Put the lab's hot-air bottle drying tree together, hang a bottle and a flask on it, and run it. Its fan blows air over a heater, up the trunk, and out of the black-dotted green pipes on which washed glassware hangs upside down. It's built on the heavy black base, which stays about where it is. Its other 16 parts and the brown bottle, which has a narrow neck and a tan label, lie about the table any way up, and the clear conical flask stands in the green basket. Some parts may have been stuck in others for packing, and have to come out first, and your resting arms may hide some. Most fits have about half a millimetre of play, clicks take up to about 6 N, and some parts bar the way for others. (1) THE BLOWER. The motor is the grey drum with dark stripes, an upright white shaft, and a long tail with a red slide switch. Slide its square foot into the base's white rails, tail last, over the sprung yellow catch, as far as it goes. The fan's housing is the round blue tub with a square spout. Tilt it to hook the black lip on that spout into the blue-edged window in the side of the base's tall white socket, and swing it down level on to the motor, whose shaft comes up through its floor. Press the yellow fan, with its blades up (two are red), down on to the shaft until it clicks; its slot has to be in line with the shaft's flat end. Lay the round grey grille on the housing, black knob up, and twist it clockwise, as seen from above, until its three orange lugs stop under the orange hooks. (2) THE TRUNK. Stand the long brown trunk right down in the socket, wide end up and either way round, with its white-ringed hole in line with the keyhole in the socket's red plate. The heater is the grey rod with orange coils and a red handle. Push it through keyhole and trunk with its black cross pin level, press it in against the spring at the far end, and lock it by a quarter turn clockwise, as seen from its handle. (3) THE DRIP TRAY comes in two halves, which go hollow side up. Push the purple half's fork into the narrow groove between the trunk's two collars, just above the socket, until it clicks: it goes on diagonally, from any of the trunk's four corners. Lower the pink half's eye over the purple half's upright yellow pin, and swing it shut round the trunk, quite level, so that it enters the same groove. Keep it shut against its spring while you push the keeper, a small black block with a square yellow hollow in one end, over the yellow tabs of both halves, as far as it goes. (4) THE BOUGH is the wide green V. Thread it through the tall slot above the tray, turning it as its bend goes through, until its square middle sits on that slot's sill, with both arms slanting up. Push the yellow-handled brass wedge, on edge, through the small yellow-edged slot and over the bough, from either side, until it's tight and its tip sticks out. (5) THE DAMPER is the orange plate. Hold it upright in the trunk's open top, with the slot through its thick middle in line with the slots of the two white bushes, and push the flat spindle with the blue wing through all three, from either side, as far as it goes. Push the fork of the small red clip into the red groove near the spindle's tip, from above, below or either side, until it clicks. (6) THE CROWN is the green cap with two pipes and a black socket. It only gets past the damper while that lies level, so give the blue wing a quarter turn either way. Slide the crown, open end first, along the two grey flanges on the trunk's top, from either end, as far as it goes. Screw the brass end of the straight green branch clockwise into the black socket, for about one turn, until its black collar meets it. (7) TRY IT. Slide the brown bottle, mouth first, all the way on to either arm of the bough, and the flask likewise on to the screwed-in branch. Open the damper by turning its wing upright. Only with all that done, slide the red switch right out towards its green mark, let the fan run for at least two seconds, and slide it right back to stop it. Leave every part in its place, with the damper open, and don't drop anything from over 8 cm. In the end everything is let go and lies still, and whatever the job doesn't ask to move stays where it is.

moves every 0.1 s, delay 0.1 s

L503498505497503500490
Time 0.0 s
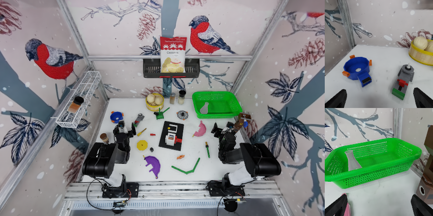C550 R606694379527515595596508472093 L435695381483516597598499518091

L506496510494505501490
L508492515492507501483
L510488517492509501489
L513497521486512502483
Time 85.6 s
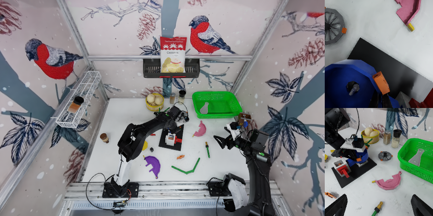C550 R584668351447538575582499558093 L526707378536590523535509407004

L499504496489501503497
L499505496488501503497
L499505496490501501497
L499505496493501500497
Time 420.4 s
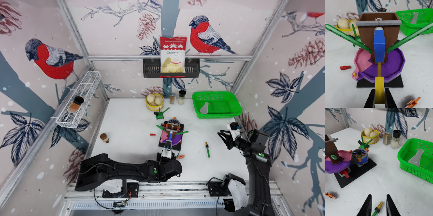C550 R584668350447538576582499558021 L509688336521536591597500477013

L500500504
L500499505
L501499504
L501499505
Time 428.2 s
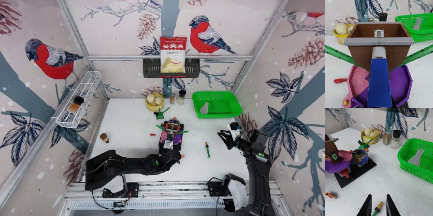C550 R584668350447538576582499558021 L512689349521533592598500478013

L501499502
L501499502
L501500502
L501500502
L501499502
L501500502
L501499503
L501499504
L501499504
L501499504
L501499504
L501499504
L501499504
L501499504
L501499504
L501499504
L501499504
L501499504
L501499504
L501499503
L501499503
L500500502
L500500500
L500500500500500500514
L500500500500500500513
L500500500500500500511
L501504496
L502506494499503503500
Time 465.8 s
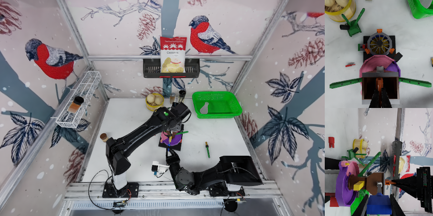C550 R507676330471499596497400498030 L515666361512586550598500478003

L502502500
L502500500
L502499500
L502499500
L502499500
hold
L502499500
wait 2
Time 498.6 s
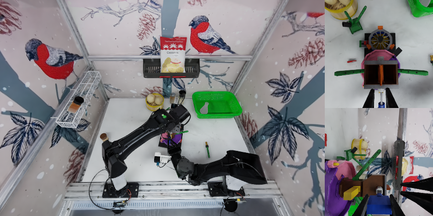C550 R509675341468501595498400500029 L513663357512585551598499478015

R502500505
R502500503
hold
R499500497
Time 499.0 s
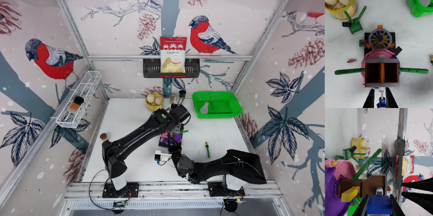C550 R510675344469501595498400500029 L513663357512585551598500478015

R499500496
R499500496
R499500497
R499500497
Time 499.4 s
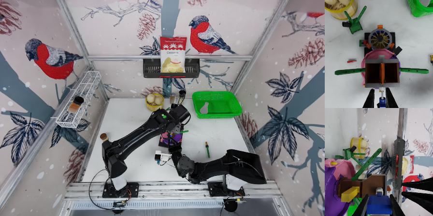C550 R510675344469500595498400500029 L513663357512585551598500478015

R499500498
hold
hold
R501500502
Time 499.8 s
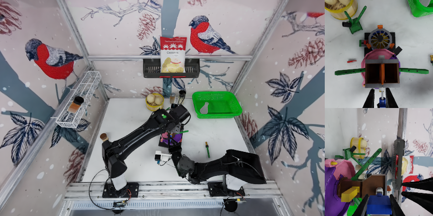C550 R510675343469500595498400499029 L513663357512585551598500478015

R501500504500499501490
R502500506
R501499507501498502490
R501500507
R501499506
R501499506
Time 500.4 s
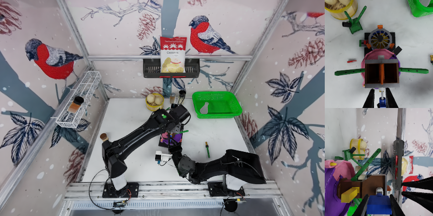C550 R510675343468499595500400499029 L513663357512585551598500478015

R501500506
R501500506
R501500506
R501500506
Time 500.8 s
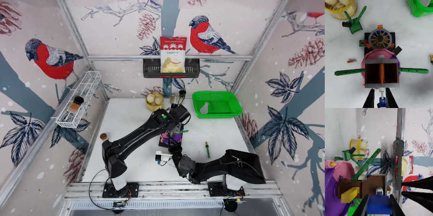C550 R510675344467499594500400499029 L513663357512585551598500478015

R501500505
R501500504
R501500503
R501500503
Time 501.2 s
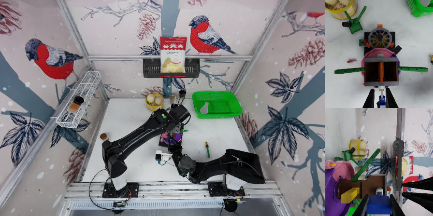C550 R510675344467498594501400498029 L513663357512585551598500478015

R501500503
R501500503
R501500503
R501500503
R501500503
R501500503
R501500503
R501500503
R501500502501501499490
R501501501
R501501501503502499490
R501501501504501498490
R501501501504501497490
R502501501504501496490
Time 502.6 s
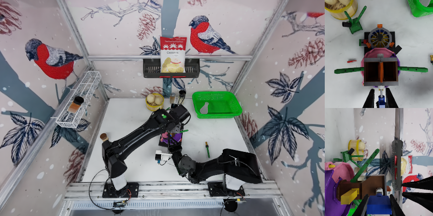C550 R510675344467496594503400497029 L513663357512585551598500478015

R502501501504501495490
R502501501503501495490
R502501501502501494490
R502501501502501494490
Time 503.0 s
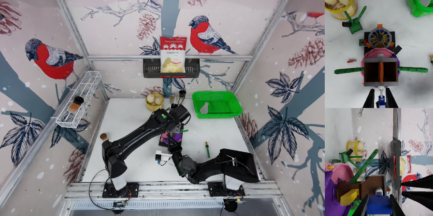C550 R510675344467494594504400495029 L513663357512585551598500478015

R502501501502501494490
R502501501502501494490
R501501502502502494490
R501501502502502494490
R501501502502501494490
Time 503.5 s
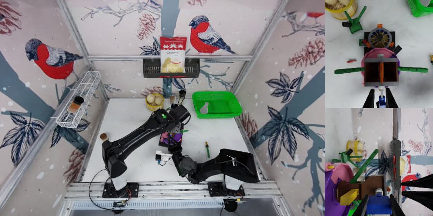C550 R510675344467494594504400495029 L513663357512585551598500478015

R501501502501501494490
R501501502501501494490
R501501502501502494490
R501501501501501494490
R501501502501501494490
R502501503501501494490
R502501503500501495490
R502501504500501495490
R502500504499502495490
R502500504499502495490
R502500504498502495490
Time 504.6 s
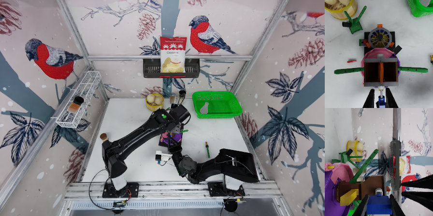C550 R510675344466494594503400495029 L513663357512585551598500478015

R502500504498502495490
R502500504498502496490
R502500504497502497490
R501500503498502497490
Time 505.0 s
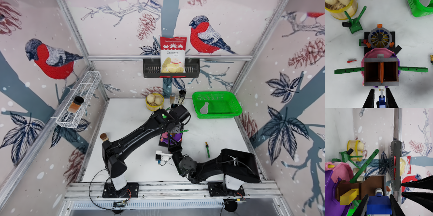C550 R510675344466496594501400496029 L513663357512585551598500478015

R501500503498501498490
R501500503
R502500502
R501500502
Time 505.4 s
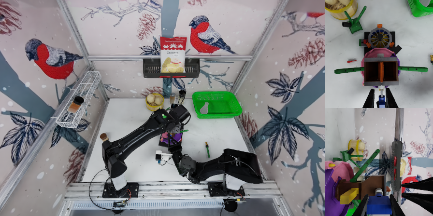C550 R510675345466497594500400496030 L513663357512585551598500478015

R501500502
R501500502
R501500502
R501500502
R501500502
R501500502
R501500502
R501500502
R501500502
R501500502497502500490
R501499502497502500490
R501499502496502501490
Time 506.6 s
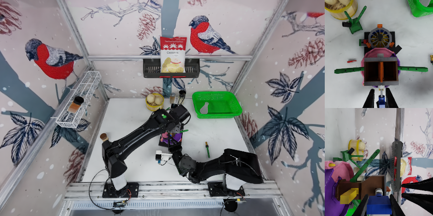C550 R510675345466498594499400497030 L513663357512585551598500478015

R502500501496502501490
R502499501496501503490
R500499498496500503490
R500499497496500504490
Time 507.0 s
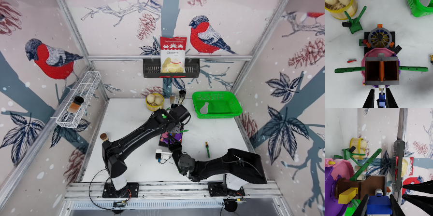C550 R510675346467501594495400499030 L513663357512585551598500478015

R500499497496501505490
R500499497496501506490
R500499497496501507490
R500499497497501507490
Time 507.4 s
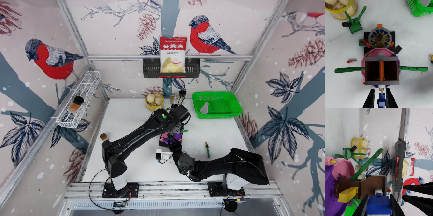C550 R510675346467503594495400501030 L513663357512585551598500478015

R500499497497501506490
R500499497498501506490
R500499497499500504490
R500499497499500503490
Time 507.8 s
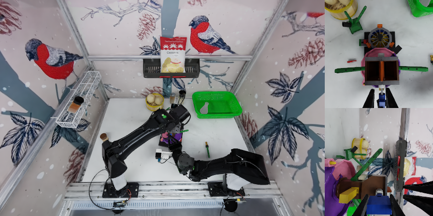C550 R510675346467503595497400502030 L513663357512585551598500478015

R500500498499500503490
R501499498499500503490
hold
R502500502500501502490
R502500504
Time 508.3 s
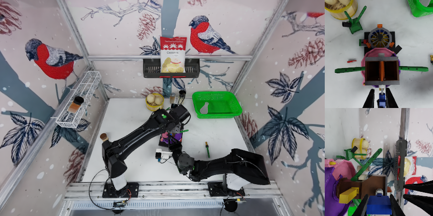C550 R510674346468503595498400503029 L513663357512585551598500478015

R502500506502500501490
R502500506
R502500508
R502501509
R502500510
R502501511
R502500511
R502500511
R502501510
R502501510
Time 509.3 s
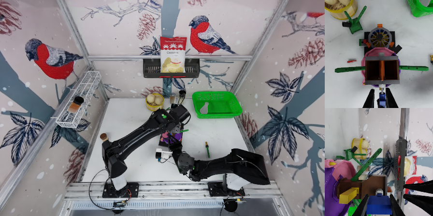C550 R510674346468503595499400503029 L513663357512585551598500478015

R502501510
R502501510
R502501510
R502501510
R502501509
R502501510
R502501509
R502501509
R502501509
R502501507
R501501504503500500490
R501501504503500500490
R501501503504500500490
R501501503504500500490
R501502504505500499490
R501502504505500498490
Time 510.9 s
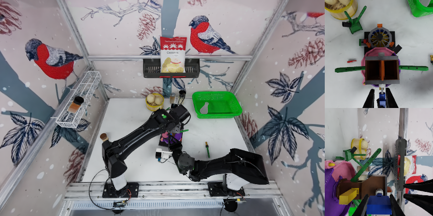C550 R510674346468501595502400502029 L513663357512585551598500478015

R501502504505500497490
R501502503505500496490
R501502503506499495490
R501502503505499495490
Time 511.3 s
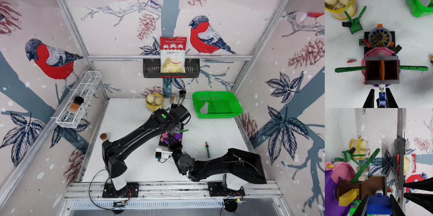C550 R510674346468499595504400501029 L513663357512585551598500478015

R501502503505499494490
R501501502504499494490
R500501502503499494490
R500501501502500494490
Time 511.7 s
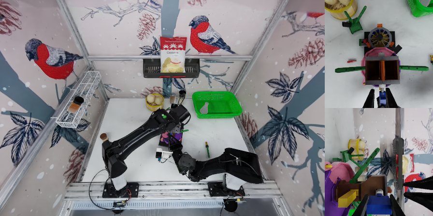C550 R511675347468497595503400498030 L513663357512585551598500478015

R500500501502500495490
R499500501501500496490
R500500501501500497490
hold
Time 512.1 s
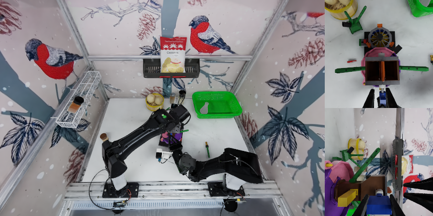C550 R511675347467497594501400497029 L513663357512585551598500478015

R500500503
R500500504
R501500506499500499490
R501499507
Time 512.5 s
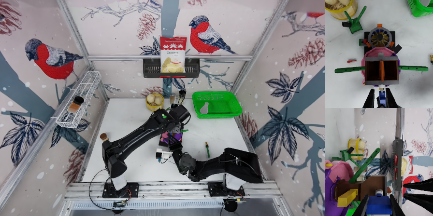C550 R510675347467497594501400497029 L513663357512585551598500478015

R501499506
R501499504
R501499503
R501499503
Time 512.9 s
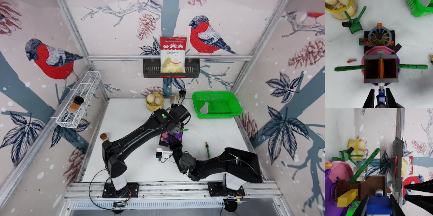C550 R510675348466497594500400497029 L513663357512585551598500478015

R501499503
R501499503
R501499503
R501499503
R501499503
R501499503
R501499503
R501499503
R501500503
R501499502497501499490
R501499502497501500490
R501499502496501500490
R501499502496501501490
R501499502496501501490
R500499501496501502490
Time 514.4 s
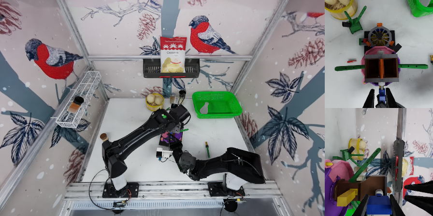C550 R511675349467500594498400499029 L513663357512585551598500478015

R498499498496500503490
R498499496496500503490
R498500496497500503490
R498500496498500504490
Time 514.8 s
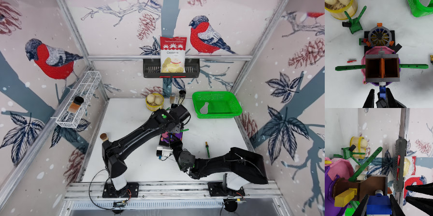C550 R511675350468503595497400502029 L513663357512585551598500478015

R498500497499500504490
R499500497499500503490
hold
hold
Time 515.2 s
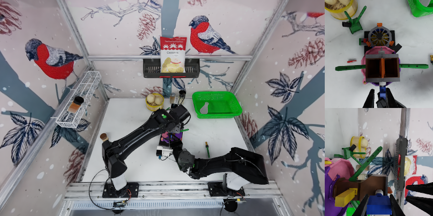C550 R511675350468503595498400502029 L513663357512585551598500478015

hold
R500500499
R500500500501499502490
R500500501
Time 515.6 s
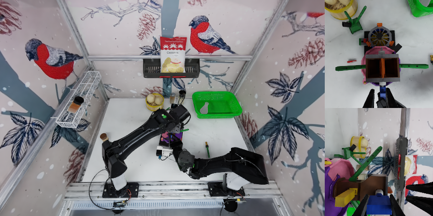C550 R511675350469503595499400502029 L513663357512585551598500478015

R500500502
R500500503502499501490
R500500503
R500501502503499501490
R499501502503499500490
R499501502504499500490
R500501502504498499490
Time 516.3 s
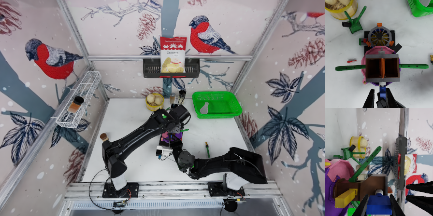C550 R511675350469501595501400502029 L513663357512585551598500478015

R500501502504498498490
R500501502503498497490
R500501502503498496490
R499501502503498496490
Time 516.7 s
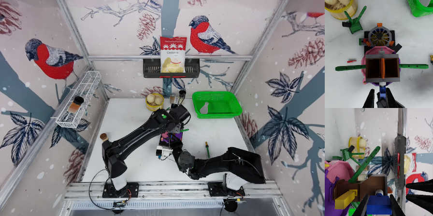C550 R511675350469500595503400501029 L513663357512585551598500478015

R499501502503498496490
R499501501502498496490
R499500500501499496490
R499500500501499497490
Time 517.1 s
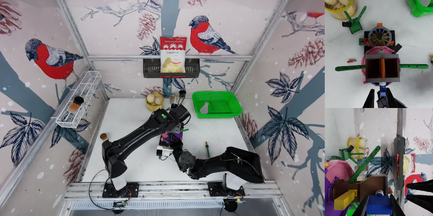C550 R512675350468499595502400499030 L513663357512585551598500478015

hold
hold
hold
hold
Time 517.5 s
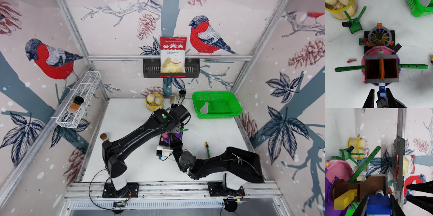C550 R511675350467499595501400499030 L513663357512585551598500478015

hold
R500499501
R500499502499500499490
R500499502
R500499503498500500490
